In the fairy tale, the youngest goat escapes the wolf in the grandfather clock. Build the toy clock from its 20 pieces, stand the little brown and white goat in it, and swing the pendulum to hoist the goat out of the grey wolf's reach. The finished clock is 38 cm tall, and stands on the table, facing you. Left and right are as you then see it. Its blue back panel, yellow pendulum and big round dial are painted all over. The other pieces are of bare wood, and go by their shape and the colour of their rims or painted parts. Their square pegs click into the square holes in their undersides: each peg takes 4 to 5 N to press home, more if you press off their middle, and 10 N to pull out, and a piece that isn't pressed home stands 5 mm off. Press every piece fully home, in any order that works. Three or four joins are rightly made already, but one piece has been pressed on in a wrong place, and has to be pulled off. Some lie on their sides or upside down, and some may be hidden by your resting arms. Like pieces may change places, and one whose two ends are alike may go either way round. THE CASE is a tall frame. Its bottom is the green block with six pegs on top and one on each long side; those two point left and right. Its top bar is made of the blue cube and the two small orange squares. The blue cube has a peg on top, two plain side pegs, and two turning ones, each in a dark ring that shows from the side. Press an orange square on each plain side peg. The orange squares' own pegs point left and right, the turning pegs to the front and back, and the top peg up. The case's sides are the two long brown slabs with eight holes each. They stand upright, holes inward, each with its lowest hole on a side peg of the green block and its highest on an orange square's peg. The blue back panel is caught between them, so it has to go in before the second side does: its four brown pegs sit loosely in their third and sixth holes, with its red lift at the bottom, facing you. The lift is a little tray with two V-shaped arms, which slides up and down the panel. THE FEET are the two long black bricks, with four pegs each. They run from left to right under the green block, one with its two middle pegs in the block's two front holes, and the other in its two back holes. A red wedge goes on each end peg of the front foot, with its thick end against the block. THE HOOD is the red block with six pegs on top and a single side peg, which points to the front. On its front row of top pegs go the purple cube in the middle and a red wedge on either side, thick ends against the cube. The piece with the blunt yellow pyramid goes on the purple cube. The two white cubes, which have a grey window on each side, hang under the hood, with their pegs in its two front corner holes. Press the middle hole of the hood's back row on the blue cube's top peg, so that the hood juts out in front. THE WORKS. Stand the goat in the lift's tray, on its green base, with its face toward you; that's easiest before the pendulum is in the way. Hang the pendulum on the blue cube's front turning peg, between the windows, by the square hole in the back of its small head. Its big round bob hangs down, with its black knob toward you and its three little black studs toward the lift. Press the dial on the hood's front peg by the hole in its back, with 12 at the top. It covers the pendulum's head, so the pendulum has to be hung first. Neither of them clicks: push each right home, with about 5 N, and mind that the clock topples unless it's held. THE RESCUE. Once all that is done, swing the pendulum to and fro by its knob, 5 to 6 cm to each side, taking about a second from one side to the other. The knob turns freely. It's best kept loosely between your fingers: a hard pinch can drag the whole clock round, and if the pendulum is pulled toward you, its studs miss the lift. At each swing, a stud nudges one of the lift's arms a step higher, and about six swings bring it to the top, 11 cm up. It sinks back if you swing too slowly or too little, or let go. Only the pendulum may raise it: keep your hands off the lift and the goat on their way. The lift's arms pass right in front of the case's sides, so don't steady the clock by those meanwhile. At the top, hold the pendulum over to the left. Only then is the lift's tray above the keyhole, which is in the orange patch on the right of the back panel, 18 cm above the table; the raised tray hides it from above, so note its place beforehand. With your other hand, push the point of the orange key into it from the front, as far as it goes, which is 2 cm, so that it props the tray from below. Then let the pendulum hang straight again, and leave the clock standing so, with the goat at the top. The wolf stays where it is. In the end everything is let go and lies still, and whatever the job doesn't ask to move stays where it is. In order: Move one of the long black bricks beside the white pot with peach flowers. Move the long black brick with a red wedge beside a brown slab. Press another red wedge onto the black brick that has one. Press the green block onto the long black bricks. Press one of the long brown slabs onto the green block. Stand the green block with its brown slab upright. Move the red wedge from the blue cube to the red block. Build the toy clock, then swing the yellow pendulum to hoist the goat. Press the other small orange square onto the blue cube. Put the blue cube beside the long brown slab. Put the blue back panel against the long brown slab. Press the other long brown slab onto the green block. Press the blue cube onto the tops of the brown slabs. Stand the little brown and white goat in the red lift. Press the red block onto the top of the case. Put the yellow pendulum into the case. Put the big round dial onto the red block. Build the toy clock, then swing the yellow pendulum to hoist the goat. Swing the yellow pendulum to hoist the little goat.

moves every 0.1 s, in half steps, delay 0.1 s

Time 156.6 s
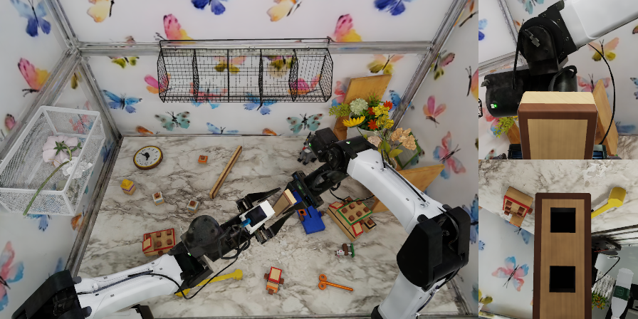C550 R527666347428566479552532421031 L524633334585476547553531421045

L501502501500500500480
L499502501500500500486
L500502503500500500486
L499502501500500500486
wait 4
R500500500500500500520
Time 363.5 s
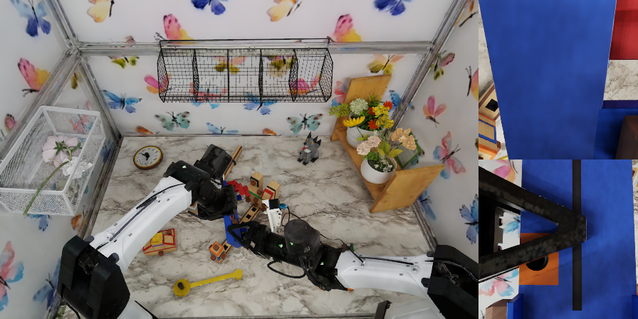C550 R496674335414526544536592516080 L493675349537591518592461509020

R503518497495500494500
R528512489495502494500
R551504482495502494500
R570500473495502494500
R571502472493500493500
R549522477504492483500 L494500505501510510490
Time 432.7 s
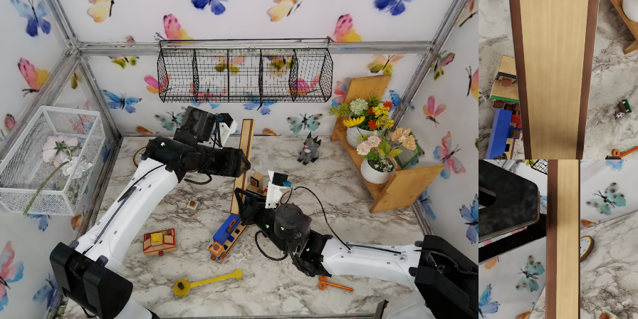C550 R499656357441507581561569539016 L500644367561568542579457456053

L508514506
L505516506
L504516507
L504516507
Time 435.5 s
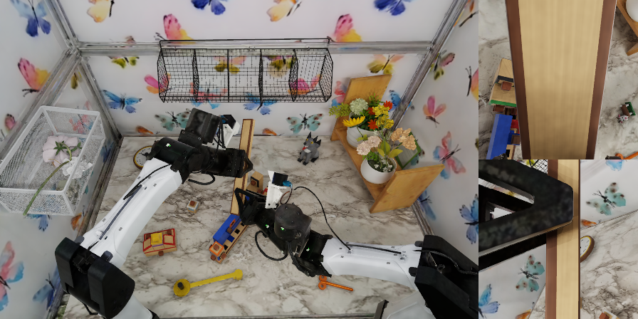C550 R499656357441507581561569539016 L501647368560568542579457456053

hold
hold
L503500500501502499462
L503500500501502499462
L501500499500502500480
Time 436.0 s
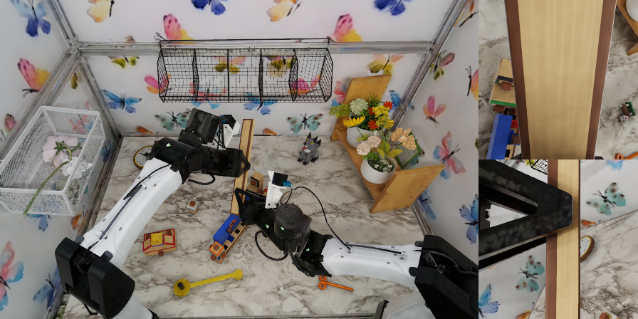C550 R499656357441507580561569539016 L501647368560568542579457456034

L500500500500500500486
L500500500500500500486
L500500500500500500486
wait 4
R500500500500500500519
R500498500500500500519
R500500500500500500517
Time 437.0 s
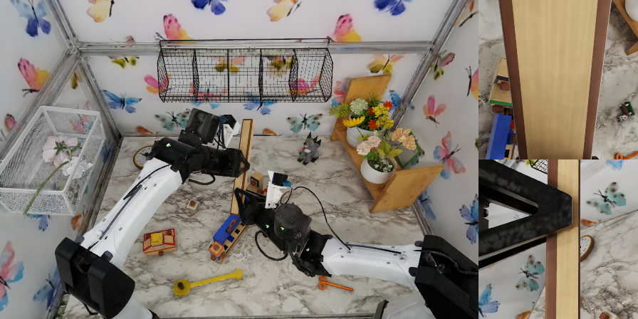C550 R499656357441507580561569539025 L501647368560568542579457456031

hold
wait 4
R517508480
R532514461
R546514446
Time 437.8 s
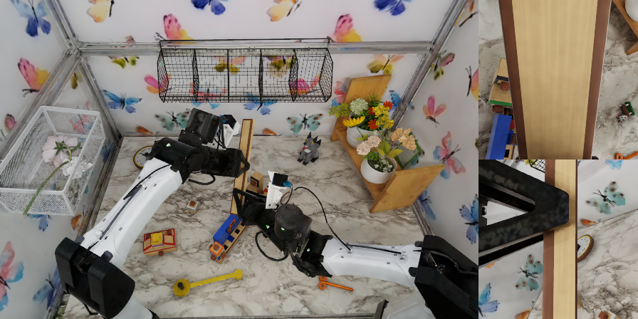C550 R500658356441508580562568539034 L501647368560568542579457456031

R549498441
R541510453504498486500
R533528462503496470500
R536554462506488447500
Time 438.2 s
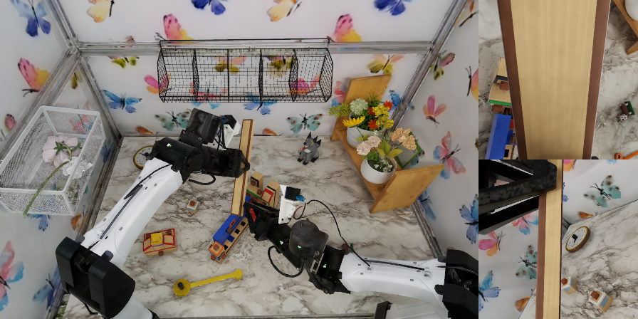C550 R507659348440507579562567541034 L501647368560568542579457456031

R545578454506482428500
R556596445506474417500
R560602438507470411500
R562594440511468416500 L491526490493502517490
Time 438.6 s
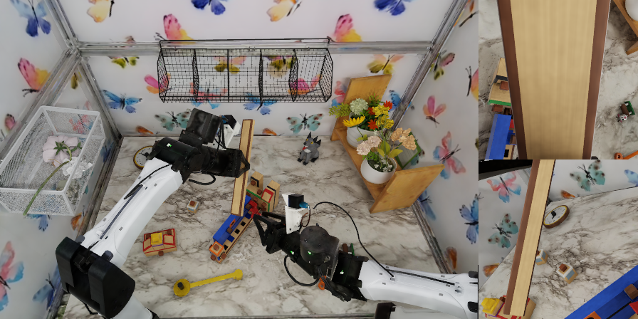C550 R513665342438521576575545549034 L501647368560568542579457456031

R564584443513468421500 L481552479484502530490
R557564452514470434500 L474586464473508554490
R548550460516474446500 L469606453466512567490
R534538472514480458500 L458608441464518577490
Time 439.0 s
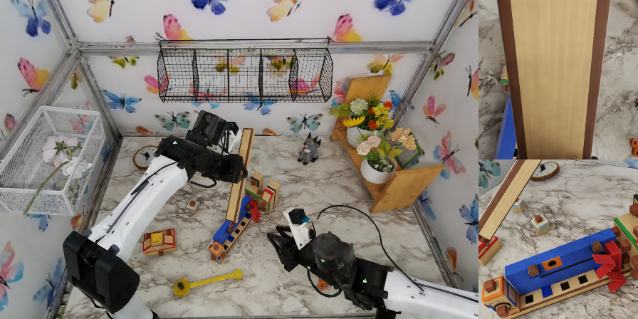C550 R522672334438534570577516561034 L500654366550579535584465458031

R524532479512484468500 L443604430463522581490
R515524487505490479500 L456582445472526571490
R510518491502494487500 L475562463481530560490
R507516493500496492500 L496562480486528542490
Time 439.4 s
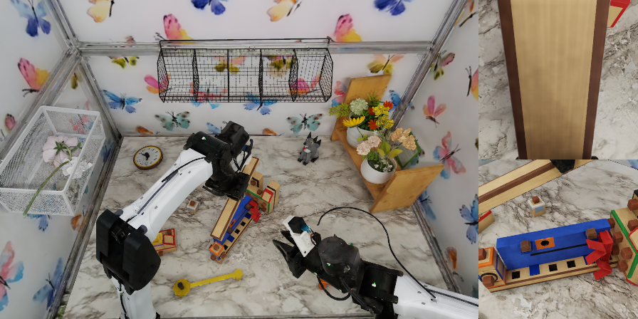C550 R525674332438538568574501567034 L497670359522596516587488452031

R506516495498498494500 L506566489491526529490
R504500499498498494500 L493562483490516522490
R504484504 L482558476488510519490
R501482504 L481540479489504515490
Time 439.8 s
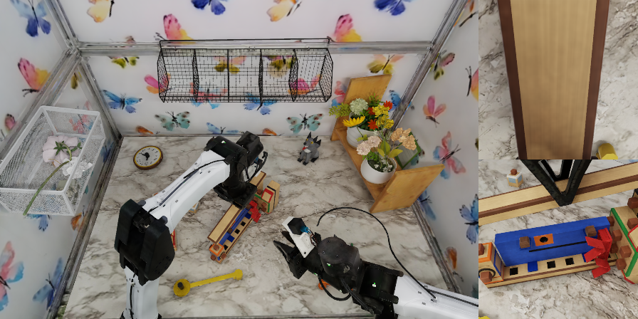C550 R525675332438539568574499567034 L499679358511599510582497443031

R499480501 L487522485492504509490
R497490497 L495514491495502507490
R500498497 L496514493495502507490
R500496497 L495514491494502508490
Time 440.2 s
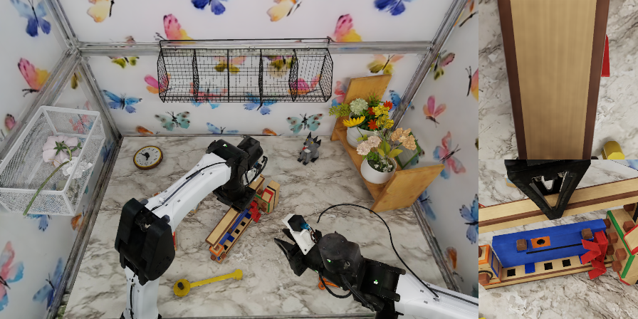C550 R525673333439540568574499567034 L498681357509599509581498442031

R499494499 L494514490494502508490
R499494499 L494512490493502507490
R499492499 L494508490494502505490
R499492499 L494508490494502505490
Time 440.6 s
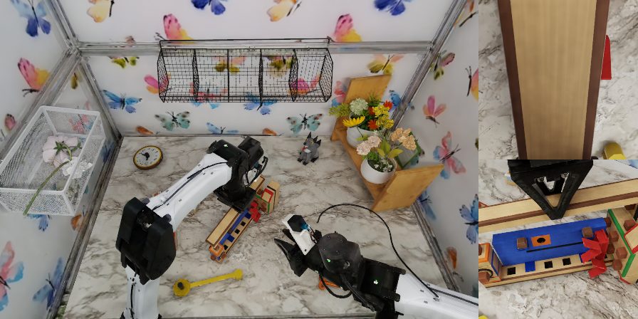C550 R526674333439540568574499567034 L498682357508599508581498442031

R499492499 L494508490494502505490
R499492499 L494508490494502505490
R499492499 L495508488494502505490
R499492499 L494508490494502505490
R499492499 L495506491496500504490
R499492499 L495504491
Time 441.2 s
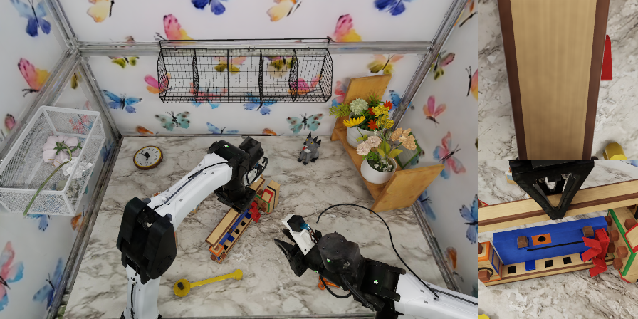C550 R526674332439541568574498568034 L498682357508599508581498441031

R497492500 L496502493
R497490500 L495502491
R497490500 L495502491
R497490500 L495504491
R499492499 L495504491
R499492499 L495504491
R500494500 L495502491
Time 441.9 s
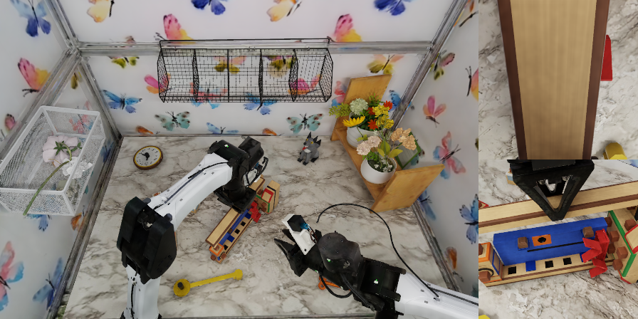C550 R525673332439541568574499568034 L498682357508599508581498441031

R500496500 L495502491
R500494500 L496502493
R499494499 L496502493
R499494499 L496502493
R499494499 L498502494
R499494499 L498502494
R500494500 L498502494
R500496500 L498502494
L498502494
L498502494
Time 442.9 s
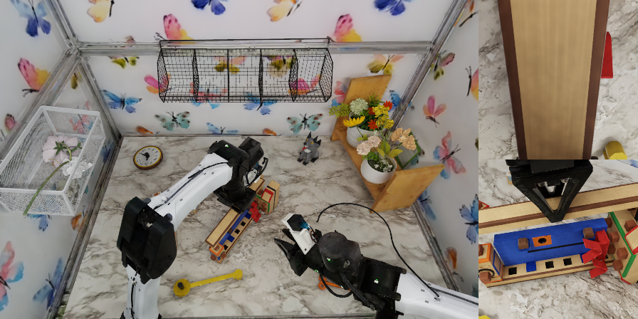C550 R525673332438541568574499568034 L498683357507599507581498441031

L497500497
hold
hold
hold
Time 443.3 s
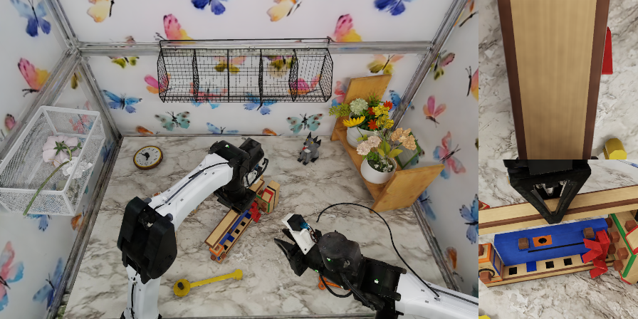C550 R525673332438541567573499568034 L498683356507600506581498441031

L501504499
L504508499499500501490
L504514499
L504520499
L503520500
L503522500
L503522503
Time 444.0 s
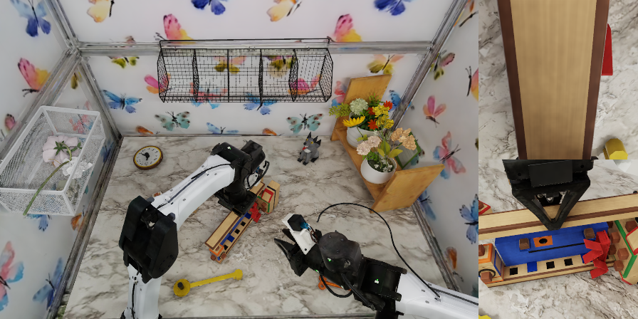C550 R525673332438540567573499568034 L498685355506600504580498441031

L503522503
L503522503
L504520504
L502512506
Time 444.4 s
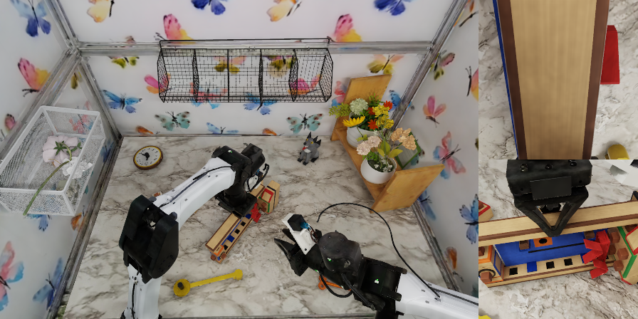C550 R525673332438540567573499568034 L498688355506600504580498441031

L502506509
L501504507
L501504504
L501504504
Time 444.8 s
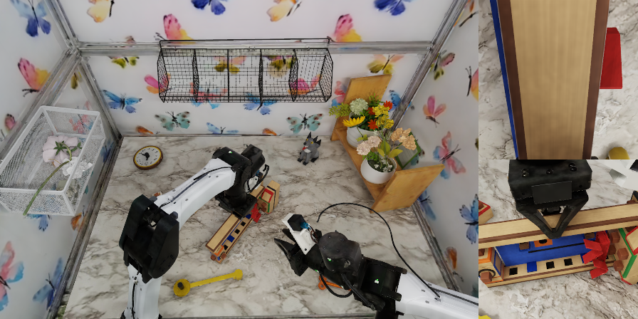C550 R525673332438540567573499568034 L498689356506600505580498441031

L500502506
L501502504
L500502506
L500502506
L501502504
L501502504
L501502504
L500502506
L501502504
L501502504
L501506504
L504508504
L505510506
L507510505
L505508503
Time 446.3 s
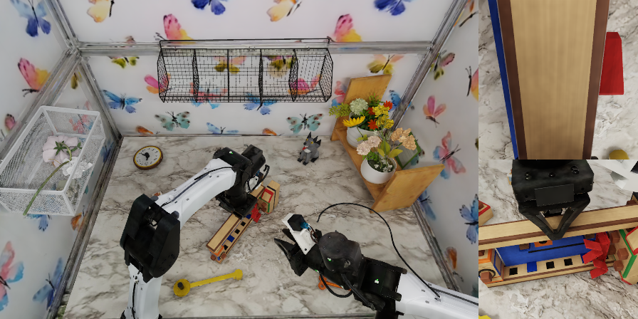C550 R525673332438540567573499568034 L498690356506600504580498441031

L505504503
L503502503
hold
hold
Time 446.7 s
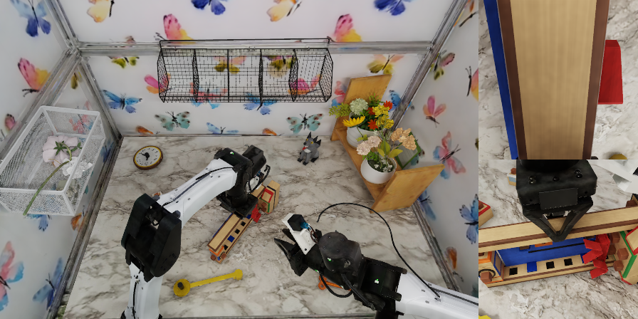C550 R525673332438540567573499568034 L499690357506600505581498441031

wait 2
L501504501
L500506500
L499506499
L500506497
L499504496
L500504497
L499504499
L497504497
L497504497
L497504497
L497502497
L497502497
L497502497
L497502497
L497502497
L499502499
L499502499
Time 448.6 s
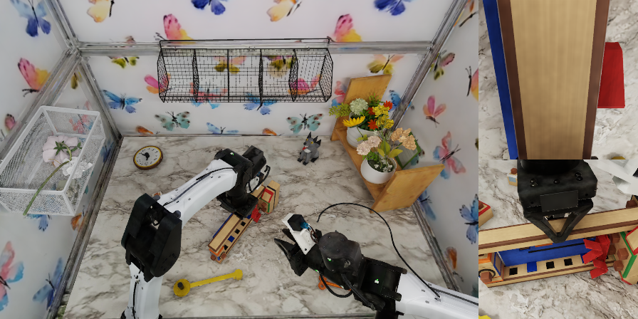C550 R525673332438540567573499568034 L499691357506600505581498441031

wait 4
L500500500
L500502500
L501502501
L503504500
L501504501
L500506500
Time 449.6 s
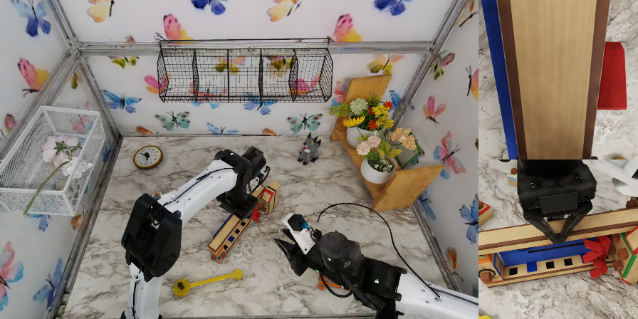C550 R525673332438540567573499568034 L499691357506600505581498441031

L500508500
L501510499
L503512500
L500512500
L500506503
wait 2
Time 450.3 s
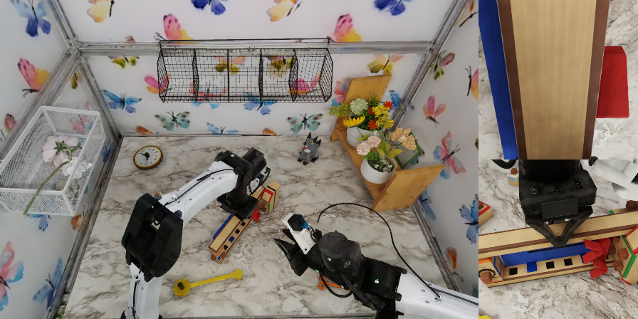C550 R525673332438540567573499568034 L499693357506600505581498441031

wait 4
L497520497497500503490
L496538496494500505490
L492550491491500508490
L488560487487500512490
L487568482482500513490
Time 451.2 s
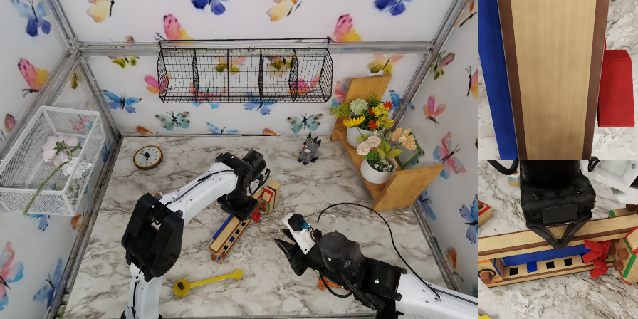C550 R525673332438540567573499568034 L499694357506600506581498441031

L482580476478500517490
L482580476478500517490
L482578476479500516490
L482578476479500516490
L482578476479500516490
L487556485484500512490
L492534494490500506490
L495518497494500502490
L501500501499500499490
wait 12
L501502501500500500524
L501502501500500500524
L501500501500500500517
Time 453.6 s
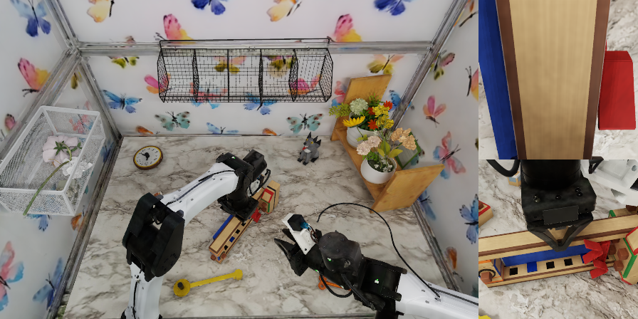C550 R525673332438540567573499568034 L500695357506600505581498441044

L500494500
L499494501
L499494501
L500494503
L500494503
L500494503
L500494503
L492482494
L484468485500500503500
L498444494503500495500
L510420502508500488500
R473496500508498512531 L523400549525494462500
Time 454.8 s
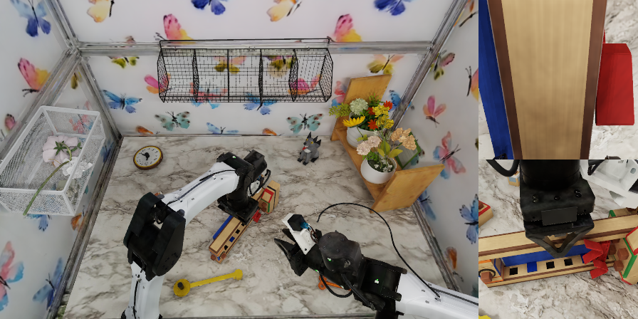C550 R525673332438540567573499568034 L500693356506600504581498441053

R446494500518496524531 L525396588537486443500
R414502488528490537517 L488390615546478432500
R398504476533490549500 L460380632555474427500
R396534464529486541500 L433370624561474430500
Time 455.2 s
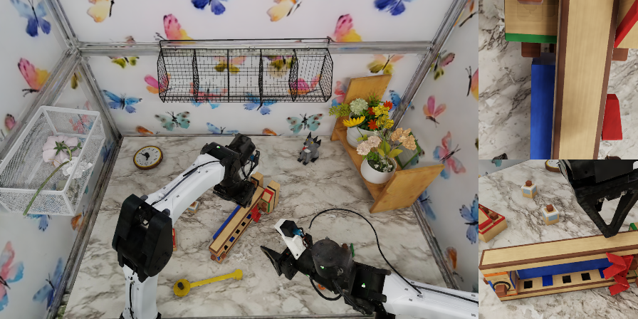C550 R517677330432533566570500572065 L499684368526595517584487448053

R400550457526484533500 L422360617566478433500
R411556466520486517500 L414350598573482441500
R419562475514488501500 L406342587577486448500
R436522503511498503500 L397336565581488455500
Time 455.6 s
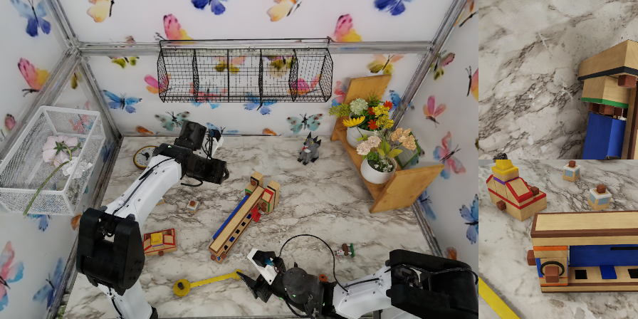C550 R501697323425530559561496579065 L482673385544577545587474459053

R448490525511504509500 L391330549586490461500
R472478525509506510500 L383342521582490472500
R491486516507504505500 L378352501579490481500
R501498510506504500500 L396372485569490490500
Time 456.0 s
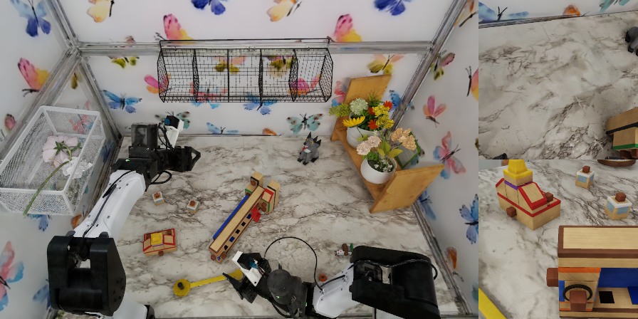C550 R493698324423527558559495580065 L460659392548552571588471462053

R502500509 L412390476558492496500
R510510502 L441414475544494498500
R518520500 L455432476534496499500
R518522500 L477444480525498501500
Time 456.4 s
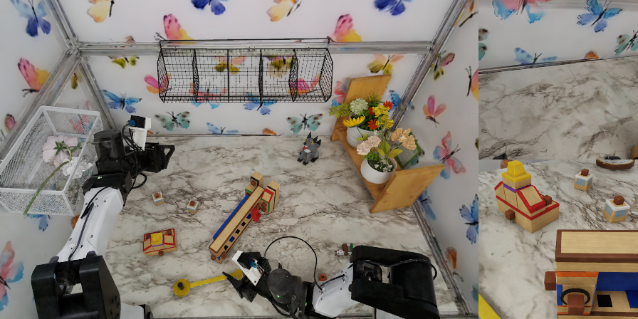C550 R493698324423525559560495580065 L445650390543535583590475465053

R518520500 L494450484523502501500
R511510501 L504450486521502503500
R510506502 L504452486520502501500
R510510502 L504446496518502502500
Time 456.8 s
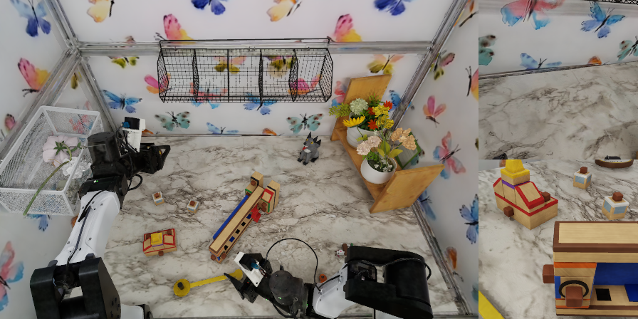C550 R494699324423525559560495580065 L443650389542533585590476465053

R511512501 L507440505518502502500
R511512501 L505440503518502502500
R511514501 L504442502518502502500
R511514501 L501452499515500502500
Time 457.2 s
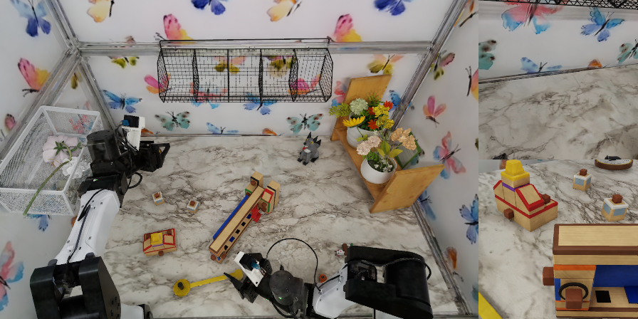C550 R494699324423524559560495580065 L442648390542532585590476464053

R511514501 L503454497514500501500
R511514501 L503454497514500501500
R511514501 L503454497514500501500
R511514501 L503454497514500501500
R511514501 L502454496514500501500
R513514502 L502456496514500501500
R510512502 L502462496513500502500
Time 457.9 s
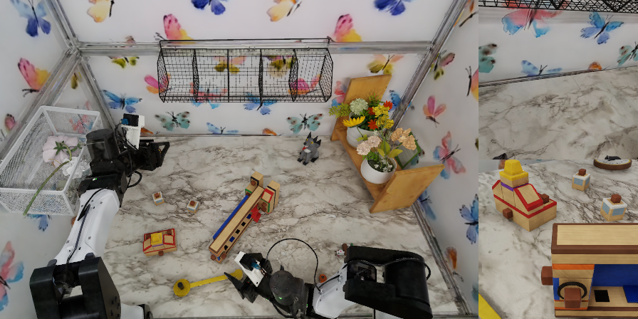C550 R494699324424525560560495580065 L442647391542531585590477464053

R508510500 L502464496511500501500
R507510499 L502466496511500501500
R508510500 L502466496511500501500
R508510500 L502466496511500501500
R508510500 L503468495511500501500
R508510500 L503468495511500501500
R508510500 L502470493510500502500
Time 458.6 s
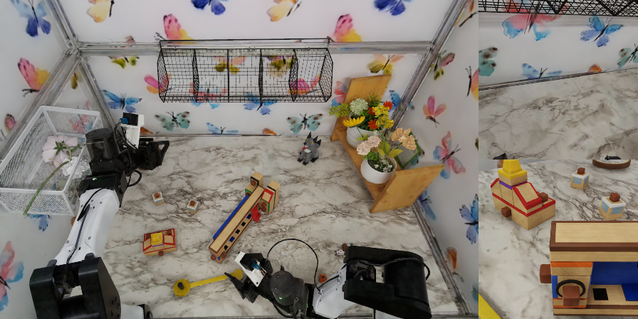C550 R494699324424525560561495579065 L442646391542530586591478464053

R508510500 L502474493508500500500
R507510499 L502478496507500502500
R508510500 L502478496507500502500
R506508500 L502478496507500502500
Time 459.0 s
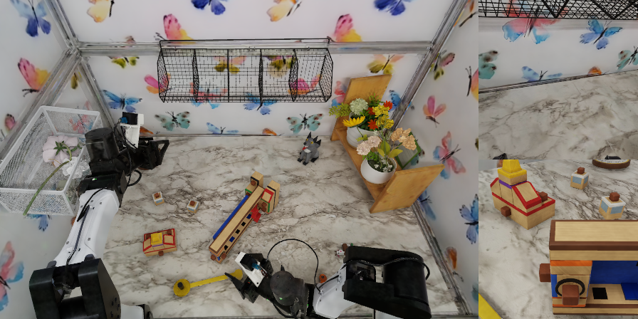C550 R495700324424525560561494579065 L442645391542529586591478464053

R506506500 L502478496506500500500
R504506499 L502478496506500500500
R503506500 L502480496506500500500
R504506502 L503484495
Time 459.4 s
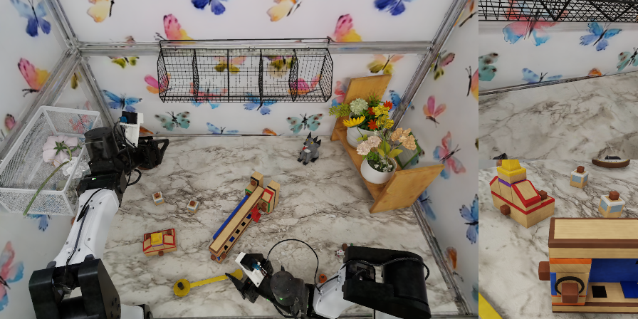C550 R495700324424525560561494579065 L442644391542528586591479463053

R504506502 L503486495
R504504499 L502488496
R504504499 L502488496
R504504499 L502488496
R504504502 L502488496
R503504500 L502488496
R504506502 L502488496
R504506499 L502490496
R504504499 L500492497
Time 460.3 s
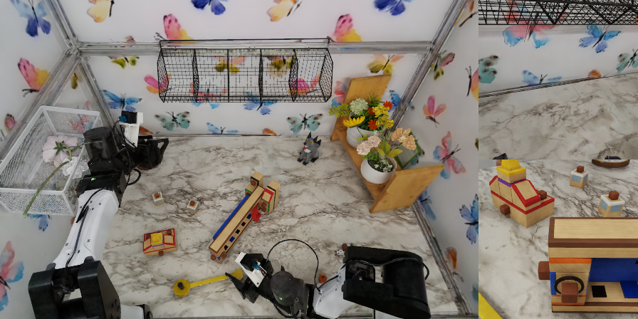C550 R495700324424525560561494579065 L442643390542527587591479463053

R504504499
R504506502
R504506502
R497506508
R488506513
R475510523
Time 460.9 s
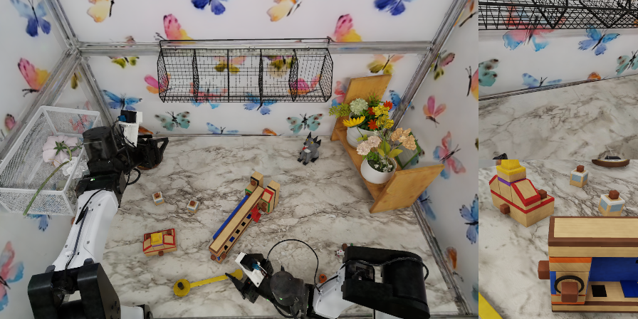C550 R495700325424525560561494579065 L442642390541527587591480463053

R463510528
R460516527
R460520525
R460520525
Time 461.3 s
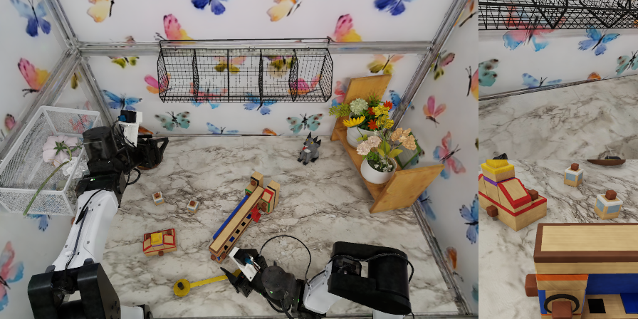C550 R491703329426526562563493578065 L442642390541527587591480463053

R459518523
R462512520
R465508515
R472502511
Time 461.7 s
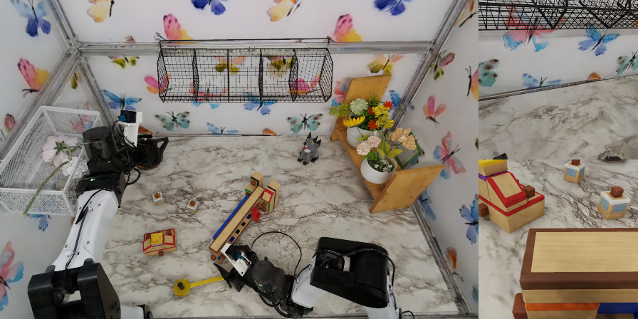C550 R486706334426526562563493578065 L442642390541527587591480463053

R477502507
R484502503
R490504501
R492498497
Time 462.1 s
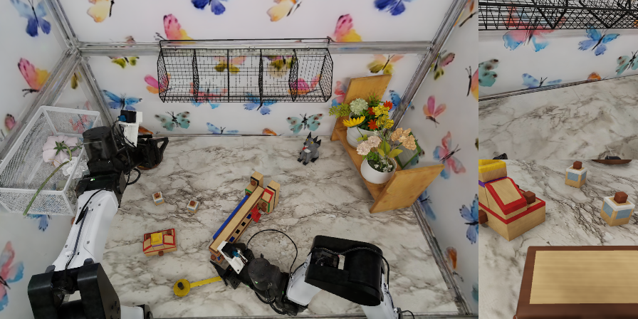C550 R483706335426525562562493578065 L442642390541527587591480463053

R490490495
R490490495
R492492497
R493490498
R492490497
R492490497
R492490497
R492490500
R493490498
R492490497
R492490497
R492490497
R493490498
R492490497
R488484495
R482480489499494501500
R482478492
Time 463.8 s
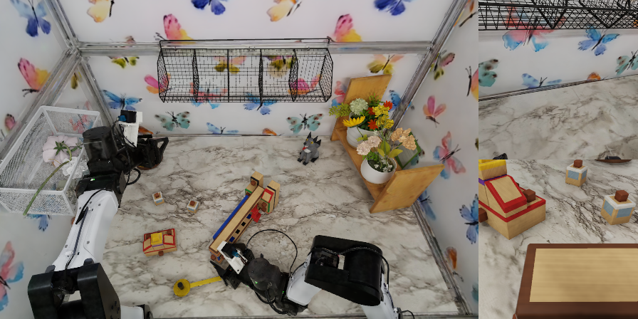C550 R483707335426526562562493578065 L442642390542527587591480463053

R485478492
R489484494
R495490497500498503500
R497492497
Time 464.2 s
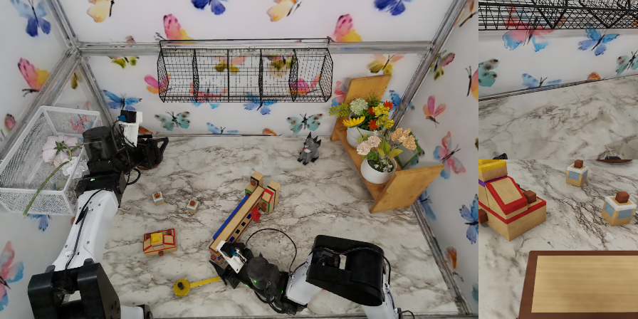C550 R483706335426526561562493578065 L442642390542527587591480463053

R497492497
R496492496
R496492496
R496492496
R496492496
R496492496
R496492496
R497492497
R497492497
R497492497
R497492497
R497494497
R497494497
R496492496
R495492494
R496492496
R497494497
R499494499
R499494499
